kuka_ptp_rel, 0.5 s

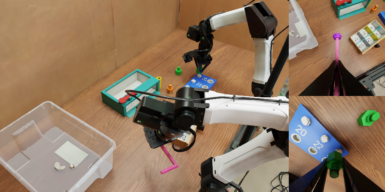R joints -11 108 78 -61 -1 -58, 337 -317 79, -1 1 -100, 72 -69 -2, 32. L joints 28 57 55 -69 26 50, 208 277 203, 46 -24 -85, -45 -89 1, 8. Camera -44 666 779, 46 -60 -66, -79 -61 0

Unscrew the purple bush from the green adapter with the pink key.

R: PTP_REL {A1 -0.02, A2 -0.34, A3 -0.78, A4 0.60, A5 0.07, A6 0.40}
R: GRIP(0.0)
L: GRIP(0.0)
